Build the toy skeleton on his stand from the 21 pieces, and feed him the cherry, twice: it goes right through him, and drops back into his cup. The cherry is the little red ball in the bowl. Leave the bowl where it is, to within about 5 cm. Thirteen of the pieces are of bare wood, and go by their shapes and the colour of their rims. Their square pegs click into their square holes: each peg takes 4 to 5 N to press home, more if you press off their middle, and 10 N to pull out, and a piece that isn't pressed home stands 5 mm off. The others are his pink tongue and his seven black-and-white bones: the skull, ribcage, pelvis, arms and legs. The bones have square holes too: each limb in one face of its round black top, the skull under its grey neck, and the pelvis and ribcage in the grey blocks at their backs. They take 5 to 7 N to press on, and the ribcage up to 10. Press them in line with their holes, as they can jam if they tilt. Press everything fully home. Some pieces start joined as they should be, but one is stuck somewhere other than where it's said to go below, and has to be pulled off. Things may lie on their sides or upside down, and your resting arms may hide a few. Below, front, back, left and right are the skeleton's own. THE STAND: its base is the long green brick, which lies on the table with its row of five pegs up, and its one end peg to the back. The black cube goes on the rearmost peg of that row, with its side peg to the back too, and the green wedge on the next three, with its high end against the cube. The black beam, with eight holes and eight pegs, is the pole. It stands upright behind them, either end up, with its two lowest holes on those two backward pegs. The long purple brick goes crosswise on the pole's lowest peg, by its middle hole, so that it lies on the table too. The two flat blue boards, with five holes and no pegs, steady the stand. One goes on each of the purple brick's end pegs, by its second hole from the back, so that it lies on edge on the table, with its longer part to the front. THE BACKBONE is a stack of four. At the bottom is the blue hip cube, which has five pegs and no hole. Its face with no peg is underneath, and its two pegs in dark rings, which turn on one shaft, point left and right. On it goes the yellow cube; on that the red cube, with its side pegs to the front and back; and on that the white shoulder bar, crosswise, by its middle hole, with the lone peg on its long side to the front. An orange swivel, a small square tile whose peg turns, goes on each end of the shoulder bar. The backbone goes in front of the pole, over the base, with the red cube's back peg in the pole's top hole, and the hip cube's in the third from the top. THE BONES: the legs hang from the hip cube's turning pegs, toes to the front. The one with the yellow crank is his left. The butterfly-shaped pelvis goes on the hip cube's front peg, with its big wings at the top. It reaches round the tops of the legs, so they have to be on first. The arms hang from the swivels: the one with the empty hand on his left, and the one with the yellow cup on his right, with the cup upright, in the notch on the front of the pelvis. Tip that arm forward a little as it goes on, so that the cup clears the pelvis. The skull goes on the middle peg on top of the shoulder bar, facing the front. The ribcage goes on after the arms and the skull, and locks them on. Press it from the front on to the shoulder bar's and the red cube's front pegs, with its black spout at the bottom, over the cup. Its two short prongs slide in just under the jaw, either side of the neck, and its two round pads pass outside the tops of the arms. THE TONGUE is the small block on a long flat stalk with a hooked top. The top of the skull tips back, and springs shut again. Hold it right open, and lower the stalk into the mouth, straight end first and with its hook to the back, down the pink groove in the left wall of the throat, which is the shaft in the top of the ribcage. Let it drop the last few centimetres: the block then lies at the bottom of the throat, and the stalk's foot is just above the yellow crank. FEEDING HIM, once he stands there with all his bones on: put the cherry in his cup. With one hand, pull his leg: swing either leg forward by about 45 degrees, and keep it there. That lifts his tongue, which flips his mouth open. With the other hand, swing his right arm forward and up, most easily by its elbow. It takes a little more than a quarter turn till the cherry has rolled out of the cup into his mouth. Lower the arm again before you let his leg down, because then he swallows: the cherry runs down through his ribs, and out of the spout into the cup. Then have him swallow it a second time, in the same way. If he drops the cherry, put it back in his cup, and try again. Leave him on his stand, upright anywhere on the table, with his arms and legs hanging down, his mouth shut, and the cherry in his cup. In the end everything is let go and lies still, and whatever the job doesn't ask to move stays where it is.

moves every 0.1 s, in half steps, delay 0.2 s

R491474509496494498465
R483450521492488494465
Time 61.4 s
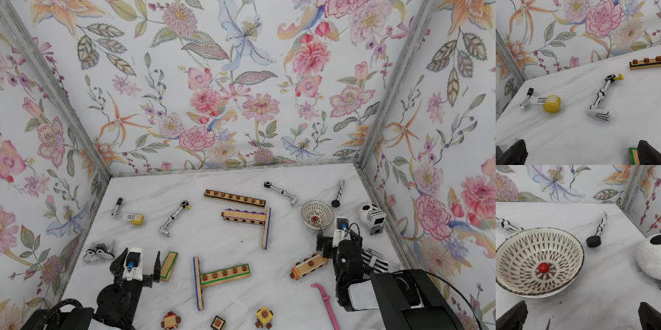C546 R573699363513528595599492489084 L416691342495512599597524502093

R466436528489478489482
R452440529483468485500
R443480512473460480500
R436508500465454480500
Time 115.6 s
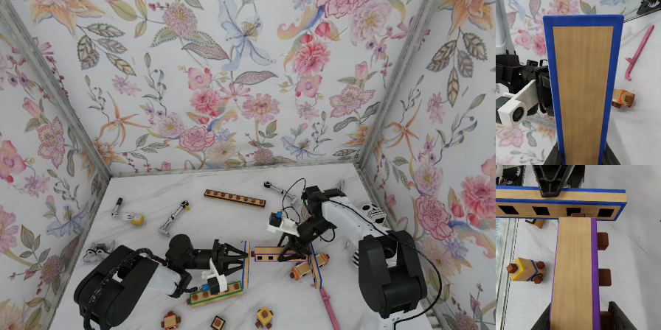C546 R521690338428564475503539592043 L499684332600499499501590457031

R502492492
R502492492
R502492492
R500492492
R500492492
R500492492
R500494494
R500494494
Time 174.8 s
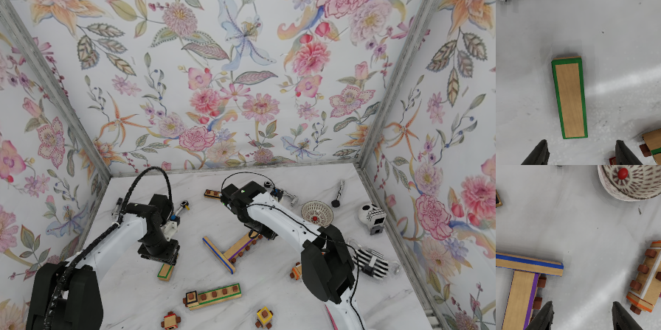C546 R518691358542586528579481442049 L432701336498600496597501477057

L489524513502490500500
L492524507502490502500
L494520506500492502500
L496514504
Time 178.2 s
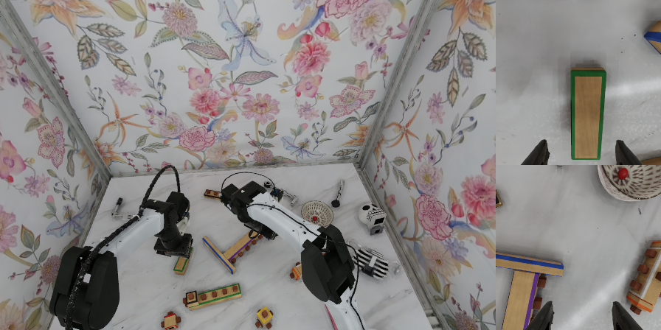C546 R518691358542586528579481442049 L441706343498600497599502487057

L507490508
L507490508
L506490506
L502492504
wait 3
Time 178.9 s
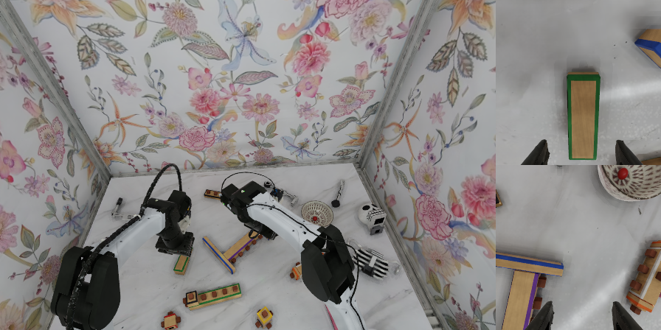C546 R518691358542586528579481442049 L442705344498600499599502486057

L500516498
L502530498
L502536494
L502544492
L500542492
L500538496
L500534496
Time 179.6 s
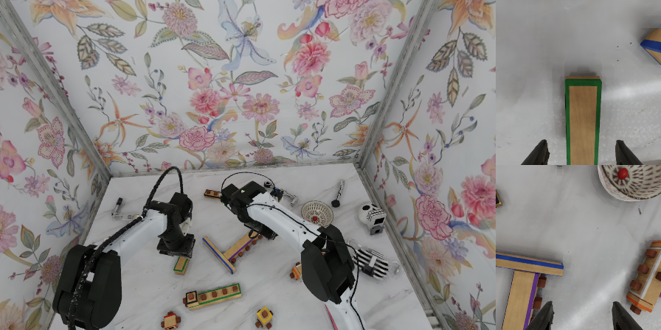C546 R518691358542586528579481442049 L442709344497600498599502486057

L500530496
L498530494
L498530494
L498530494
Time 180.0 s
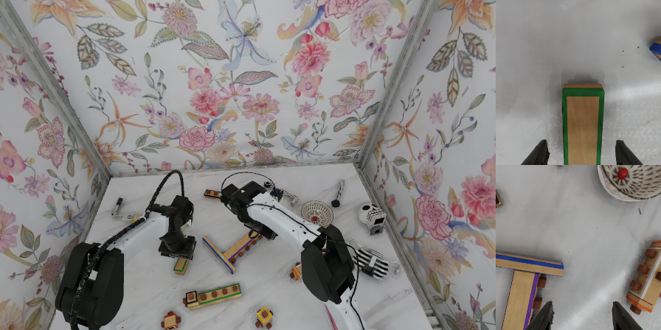C546 R518691358542586528579481442049 L442712344498600499599502486057

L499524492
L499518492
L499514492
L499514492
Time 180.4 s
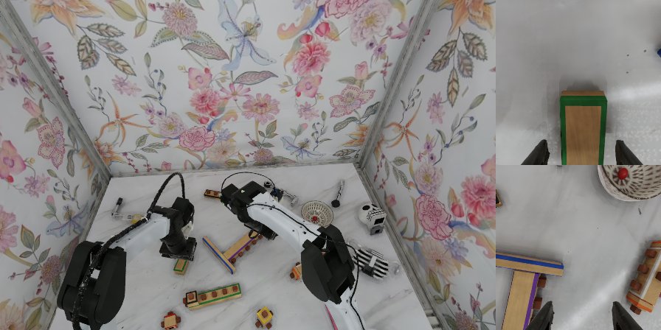C546 R518691358542586528579481442049 L442714344498600499599502486057

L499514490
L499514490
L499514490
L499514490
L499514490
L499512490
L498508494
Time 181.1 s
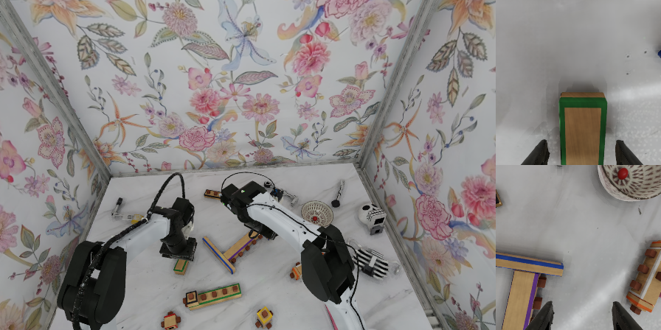C546 R518691358542586528579481442049 L442715344498600499599502486057

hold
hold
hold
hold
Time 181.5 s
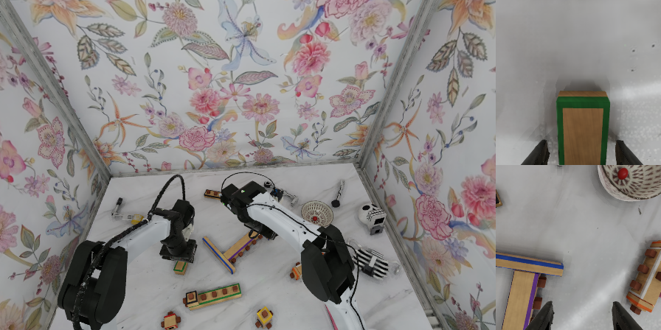C546 R518691358542586528579481442049 L442716343497600498599502486057

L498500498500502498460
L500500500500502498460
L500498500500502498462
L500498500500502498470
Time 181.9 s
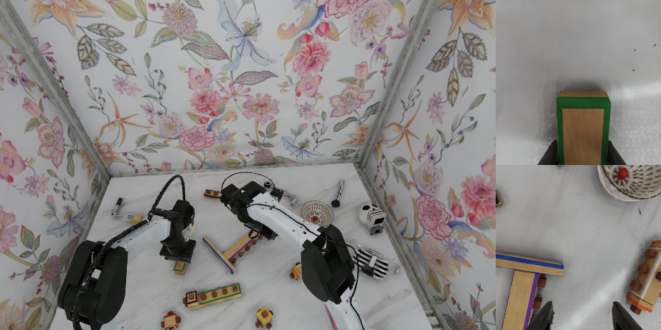C546 R518691358542586528579481442049 L442716343497600498599502486031

L500498500502502498470
L500498500500502500470
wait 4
R528490500492492505500 L500476502
R556482501483486509500 L500456502
R572474500479482513500 L500442504502500498490
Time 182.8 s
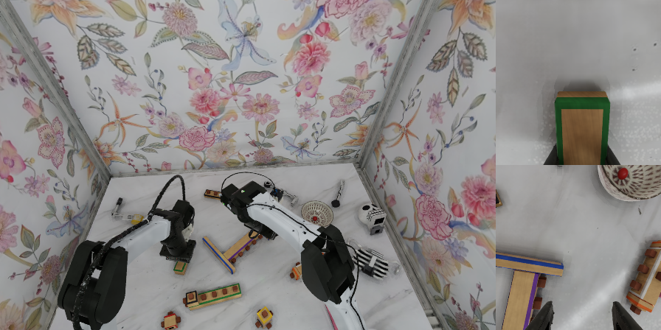C546 R518691358542586528579480443049 L442716343497600498599502486031

R574462501481478519500 L512418503504508498490
R567462492481472521500 L522402495504516498490
R551472487483470521500 L527396492506520496490
R539480488485470519500 L537402478506532496490
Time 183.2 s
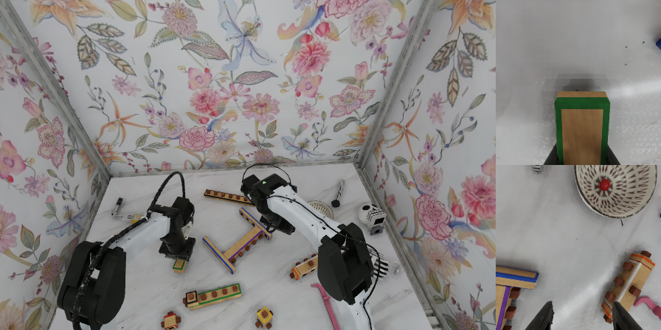C546 R533687358536591521584478450049 L443710343497600497599502484031

R531486490489472519500 L544414465502540498490
R512492493493478516500 L551426457500548498490
R500492496497486512500 L555432457502552498490
R490494499500490508500 L551438457502552496490
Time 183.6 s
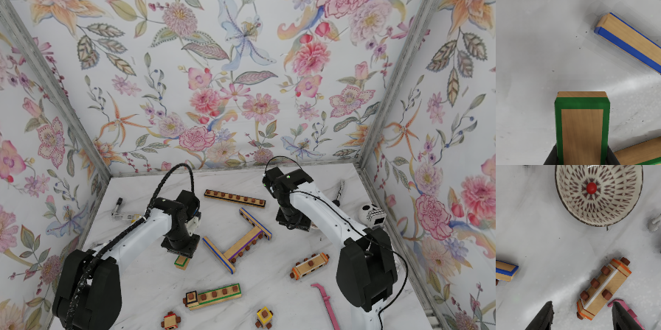C546 R541685356528594517590480460049 L450700340497600498594502466031

R490496499500494506500 L549440457504552494490
R492496501502496506500 L547446459504552494490
R492496501502498506500 L549450457504552492490
R492496501502498506500 L549458457504552492490
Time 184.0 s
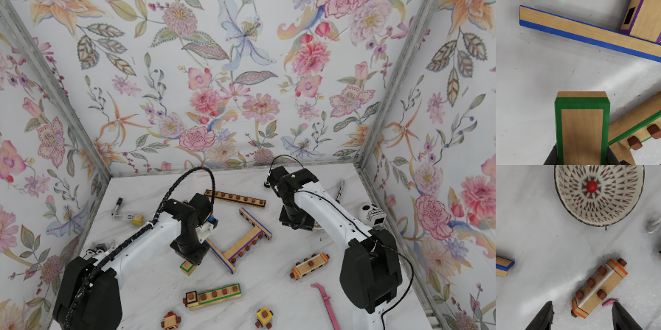C546 R541684356527595517591481463049 L458695332496600498580502439031

R492496501504498506500 L547462455504552492490
R492496501504498506500 L545470453502552492490
R492496501502498506500 L541478448502552494490
R492496501502498506500 L539492446500552494490
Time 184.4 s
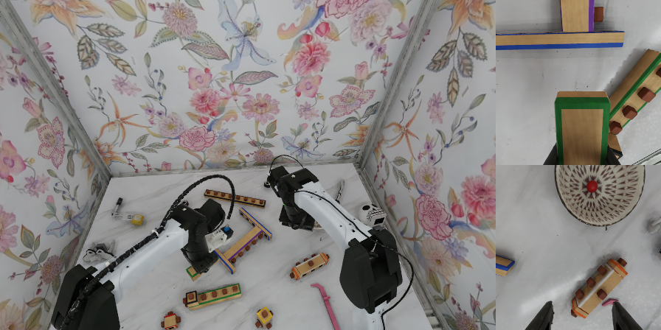C546 R541684356527595517591481463049 L465692327497600500563502423031

R492494501502498506500 L538500444500552494490
R492494501504498506500 L535512454500548494490
R492494501504498506500 L530518464502540492490
R492494501504498506500 L527516478503530490490
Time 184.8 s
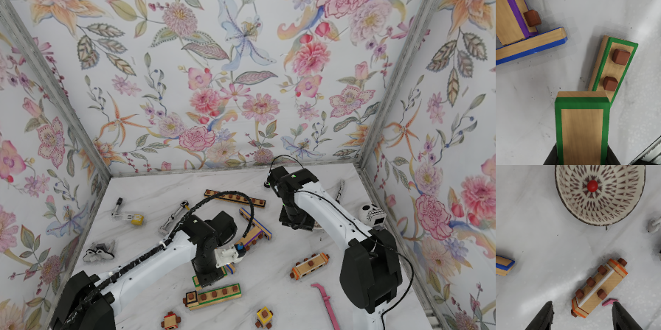C546 R541684356527595517591481463049 L470695318495600498541501409031

R492494501502498506500 L521512489505520488490
R492494501502498506500 L518508497505512488490
R494494502 L514502499505508488490
R494494502 L512500499505504488490
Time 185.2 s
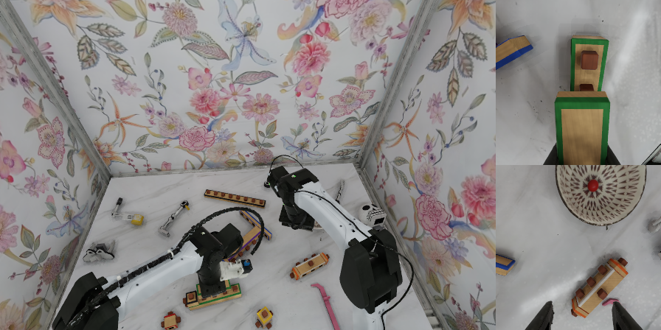C546 R541684356526595516591481463049 L471700315495600498530500404031

R494494502 L508498499505504490490
R494494502 L506498496503502490490
R494494502 L506496498503502490490
R494494502 L504498498503502490490
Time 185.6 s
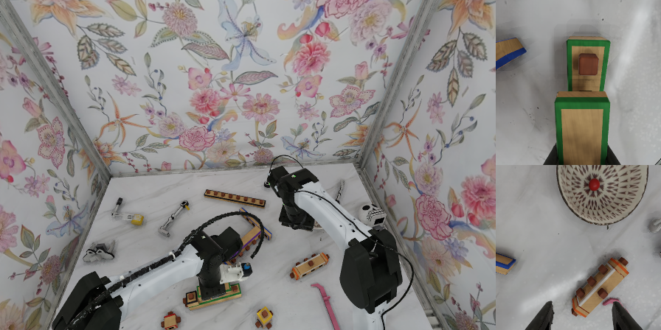C546 R541684356526595516591481464049 L471704315495600499528500404031

R494494502 L504496498503502490490
R496494502 L506490498503502490490
R496494502 L510486499503502490490
R498494502 L510486499503502490490
